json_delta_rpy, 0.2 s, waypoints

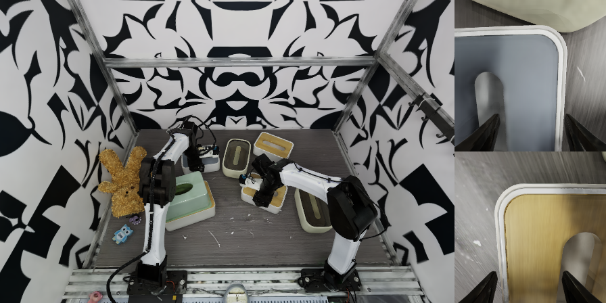R 303 -85 52, 8 14 -99, 91 -42 2, 72. L 485 183 45, 13 -26 -96, -98 -15 -10, 77. Camera -120 70 886, 63 -1 -78, -1 -100 1

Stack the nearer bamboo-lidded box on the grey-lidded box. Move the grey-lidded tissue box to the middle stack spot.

{"right": {"position": {"x": -0.6, "y": -0.1, "z": -11.2}, "rotation": {"roll": -1.0, "pitch": 1.6, "yaw": -0.3}, "grip": 0.69}, "left": {"position": {"x": -1.2, "y": -1.0, "z": -4.6}, "rotation": {"roll": 0.4, "pitch": 1.0, "yaw": 1.1}, "grip": 0.73}}
